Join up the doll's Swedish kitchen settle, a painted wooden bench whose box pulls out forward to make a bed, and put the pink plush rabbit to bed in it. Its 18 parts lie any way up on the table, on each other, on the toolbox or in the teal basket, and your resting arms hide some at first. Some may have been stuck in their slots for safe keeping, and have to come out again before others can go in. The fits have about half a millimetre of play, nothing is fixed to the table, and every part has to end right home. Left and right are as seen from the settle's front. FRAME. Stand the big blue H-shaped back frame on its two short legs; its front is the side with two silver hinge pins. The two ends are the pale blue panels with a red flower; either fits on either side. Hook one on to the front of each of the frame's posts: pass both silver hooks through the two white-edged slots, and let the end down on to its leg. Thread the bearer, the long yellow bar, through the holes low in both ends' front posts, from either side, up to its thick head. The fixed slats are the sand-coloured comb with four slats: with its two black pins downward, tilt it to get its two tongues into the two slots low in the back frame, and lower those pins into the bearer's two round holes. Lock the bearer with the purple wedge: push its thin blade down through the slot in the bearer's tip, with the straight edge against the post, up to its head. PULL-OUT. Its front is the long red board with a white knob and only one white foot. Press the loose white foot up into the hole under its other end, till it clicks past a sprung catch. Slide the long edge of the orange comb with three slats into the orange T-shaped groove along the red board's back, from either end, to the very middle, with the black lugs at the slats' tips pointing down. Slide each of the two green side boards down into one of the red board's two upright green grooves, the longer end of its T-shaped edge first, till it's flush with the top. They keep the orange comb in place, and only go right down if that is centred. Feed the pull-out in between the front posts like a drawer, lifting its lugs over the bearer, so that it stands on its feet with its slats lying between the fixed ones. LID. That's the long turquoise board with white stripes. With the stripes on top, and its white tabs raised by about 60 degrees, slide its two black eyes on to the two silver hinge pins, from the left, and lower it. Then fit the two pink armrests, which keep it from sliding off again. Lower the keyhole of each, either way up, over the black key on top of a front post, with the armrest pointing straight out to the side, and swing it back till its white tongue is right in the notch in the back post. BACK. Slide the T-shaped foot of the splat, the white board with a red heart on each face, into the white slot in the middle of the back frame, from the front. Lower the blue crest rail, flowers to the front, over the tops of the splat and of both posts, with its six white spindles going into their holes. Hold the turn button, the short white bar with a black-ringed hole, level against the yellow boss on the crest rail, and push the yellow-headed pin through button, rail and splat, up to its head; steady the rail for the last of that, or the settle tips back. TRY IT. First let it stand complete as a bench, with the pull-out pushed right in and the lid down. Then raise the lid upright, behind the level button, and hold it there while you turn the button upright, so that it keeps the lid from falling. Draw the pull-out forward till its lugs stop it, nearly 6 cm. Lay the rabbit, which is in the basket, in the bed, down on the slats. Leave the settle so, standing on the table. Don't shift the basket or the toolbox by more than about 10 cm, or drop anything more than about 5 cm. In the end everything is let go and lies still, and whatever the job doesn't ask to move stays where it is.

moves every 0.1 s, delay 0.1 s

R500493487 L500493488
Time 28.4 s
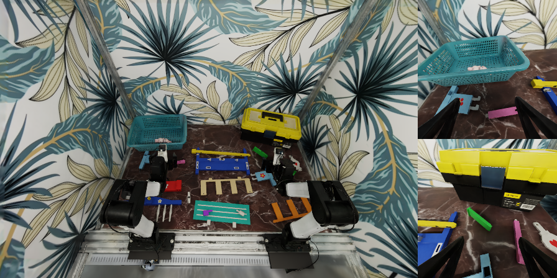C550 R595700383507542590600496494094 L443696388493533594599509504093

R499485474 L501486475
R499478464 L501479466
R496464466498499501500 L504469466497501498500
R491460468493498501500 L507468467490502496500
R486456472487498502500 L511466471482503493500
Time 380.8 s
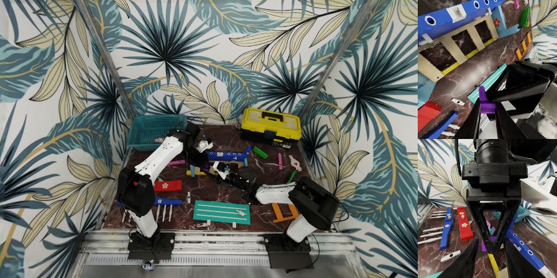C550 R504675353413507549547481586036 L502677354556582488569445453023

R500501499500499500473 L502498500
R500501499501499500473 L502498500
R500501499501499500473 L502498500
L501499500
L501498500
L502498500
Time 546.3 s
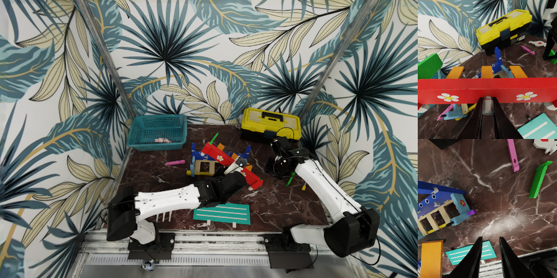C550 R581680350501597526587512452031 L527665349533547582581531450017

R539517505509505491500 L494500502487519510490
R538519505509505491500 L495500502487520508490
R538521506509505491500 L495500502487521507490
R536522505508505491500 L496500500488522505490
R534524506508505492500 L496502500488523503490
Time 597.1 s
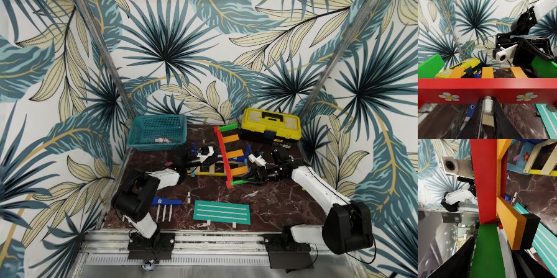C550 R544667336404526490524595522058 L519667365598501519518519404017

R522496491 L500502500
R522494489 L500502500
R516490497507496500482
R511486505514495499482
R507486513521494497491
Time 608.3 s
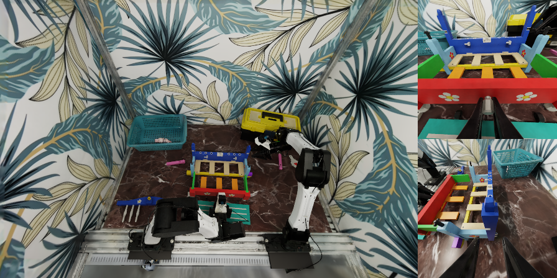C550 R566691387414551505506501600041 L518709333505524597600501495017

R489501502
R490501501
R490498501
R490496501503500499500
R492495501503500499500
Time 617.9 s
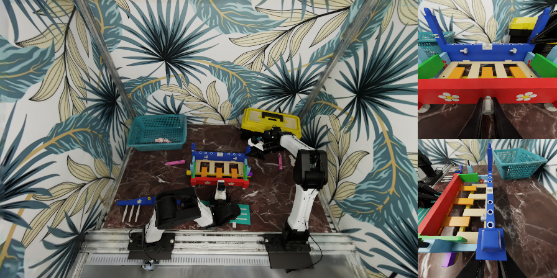C550 R559693387415552506507499600018 L518707348505523597600498495017

L501506503
L500507504
L501507504
L501505506
L501504508
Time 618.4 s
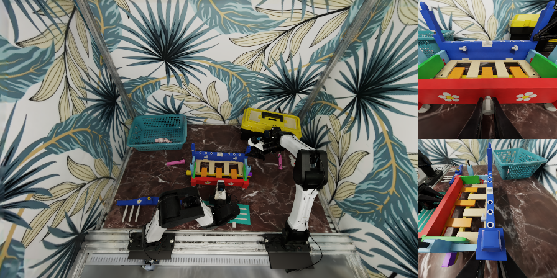C550 R559693387415552506507499600018 L518710349505524597600499495017

L501501509
L502501510
L502500507
L503500507
L503499508
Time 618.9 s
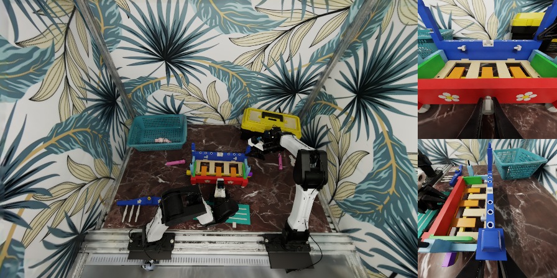C550 R559693387415552506507499600018 L518711352505523597600499495017

L503499510
L503499511
L503499511
L503499512
L503499511
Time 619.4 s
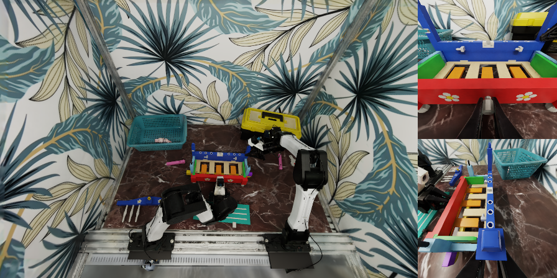C550 R559693387415552506507499600018 L518711354505524597600498495017

L503499511
L503499510
L503499511
L503499511
L503499509
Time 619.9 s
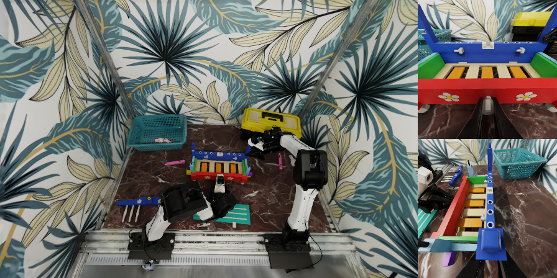C550 R559693387415552506507499600018 L518711357505524597600499495017

L503499506
L503499504
L503499504
L503499504
L503499504
L503499503
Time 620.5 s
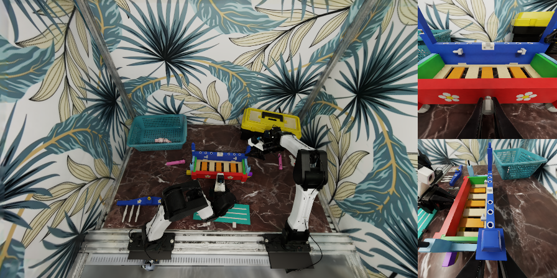C550 R559693387415552506507499600018 L519711359505524597600499495017

L502499503
L501499502
hold
hold
hold
L500499500
L499498498501499500490
L499498498
L499498498
L499498498
L499499498
L499500499
L500501501500500500490
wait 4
L500501500500500500518
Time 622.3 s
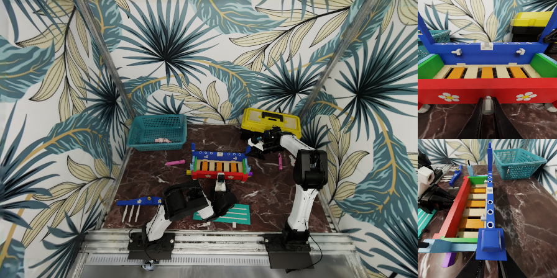C550 R559693388415552506507499600018 L519711359506524597600499495017

L500500500500500500518
L500501500500500500516
L501503499
L501503499
L501503499
L501503499
L501503499
L501503499
L501503499
L501503499
L501503499
L501503499
L501503499
R502500502 L501503499
R505500504501501499490 L501503499
R505499504 L501503499
R505499504 L501503499
R504499504 L500503499
R503499504 L500502499
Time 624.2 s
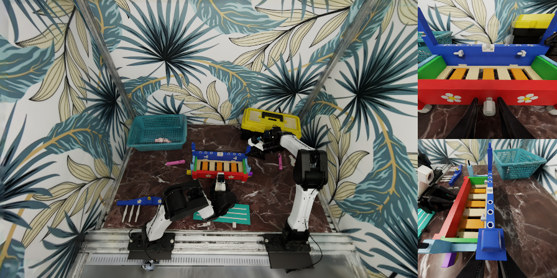C550 R559693388415552506507499600018 L519710359504522597600498496034

R503499503 L500502499
R501499502 L499502499
R498500500500500500490 L498502499
R497500500 L498502499
L498502499
L497502499
L497501499
L498501499
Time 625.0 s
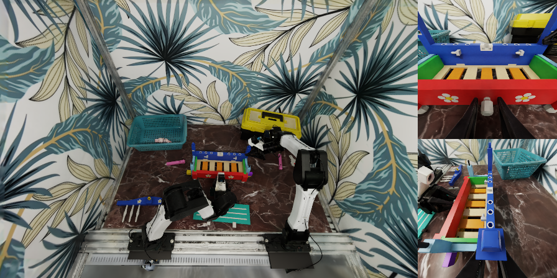C550 R559693388415552506507499600018 L520711359506523597600498494034

hold
R500500501501500500517
R500500501501500500517
R500500501501500500515
hold
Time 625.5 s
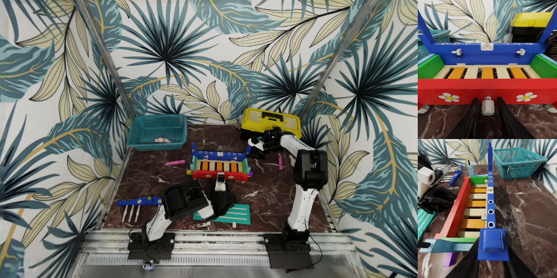C550 R559693387415552506507500600033 L519711359506523597600498494034

R500499502
R500499502
R500499502
R500499502
hold
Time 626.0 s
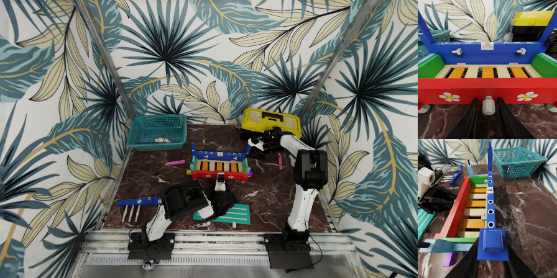C550 R559693387415552506507500600034 L519711359505524597600499495034

hold
hold
hold
hold
R509494500 L501497490
R519490499500501500500 L502496480
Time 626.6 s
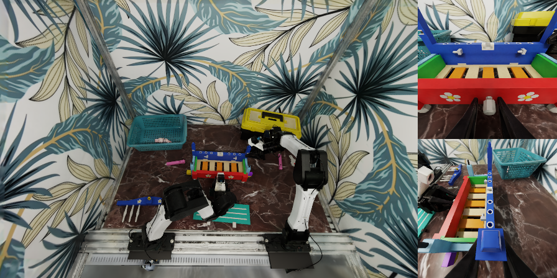C550 R559693388415552507507499600034 L519711359505523597600499495034

R525485499 L501493472
R529481500 L500490469
R521486492499498495505 L489476481498499501500
R511495482496496491505 L478467492495498504500
R505502475494494486500 L471461499493497507500
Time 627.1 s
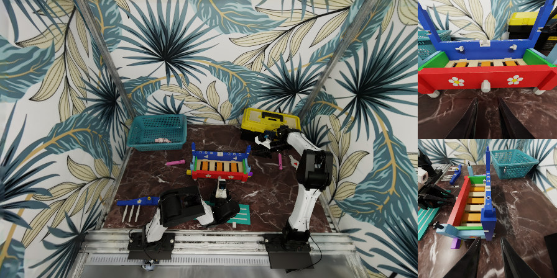C550 R567689387416554508509499600037 L519708350506525597600500493034

R503500479495495488500 L476474500493498507500
R503500477496495487500 L474483499490499510500
R504502475495495486500 L473484497488501512500
R506504471494494484500 L471474498486501511500
R504504477495495488500 L480477498490501506500
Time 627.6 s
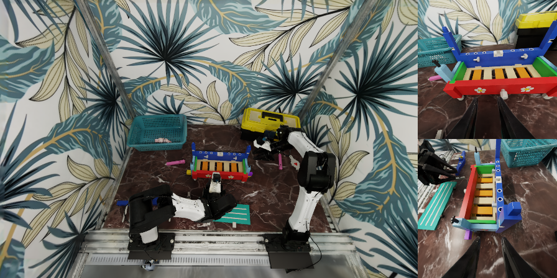C550 R568689380425566501503502600038 L509696350500532595600508497034

R505504475495494487500 L478480497488501507500
R505505473495493486500 L472485496485502509500
R505505469495492484500 L466478497483502509500
R504503475496494487500 L476480497488502505500
R505503475496493487500 L475483495486503506500
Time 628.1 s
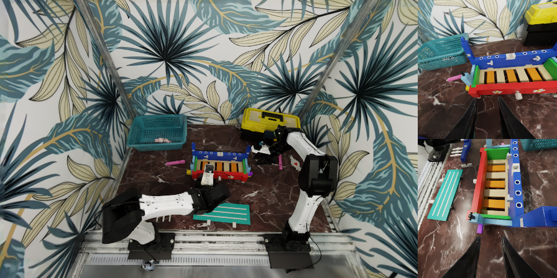C550 R568689372436576494497506600038 L498685351496544590599514497034

R505504474496492486500 L471487493484504507500
R505504470496491485500 L464481495482503507500
R504503475496492488500 L474482495487503504500
R504502476497492488500 L474484493486505503500
R505503475497491487500 L471488492484506504500
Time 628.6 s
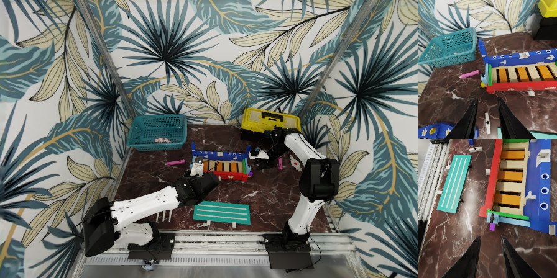C550 R568690365448585487489508599038 L487677351493556583598518496034

R504504470497489486500 L464481493483505502500
R503502476497491489500 L476482494487505501500
R504502477498490489500 L477485492487507499500
R504503477498490488500 L473488491486508499500
R502504473498488487500 L465483492485507497500
